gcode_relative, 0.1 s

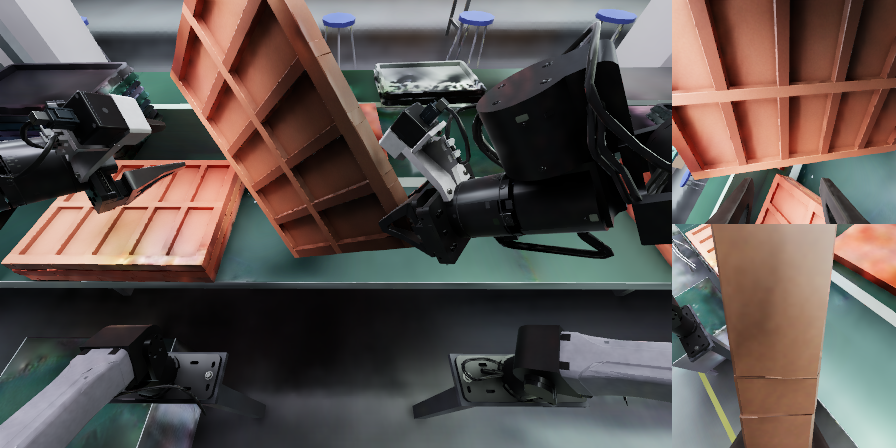R 135 -74 280, 41 63 -66, 78 -62 -11, 24. L 199 215 343, 73 -60 -32, -62 -40 -67, 49. Camera -86 -5 551, 62 2 -79, 1 -100 -1

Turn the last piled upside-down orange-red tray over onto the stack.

T1 G91 G1 X3.9 Y2.0 Z-0.7 A1.3 B2.4 C-0.2 S0.0
T2 G91 G1 X1.1 Y-11.6 Z-6.3 A-0.1 B-1.4 C-2.3 S49.9
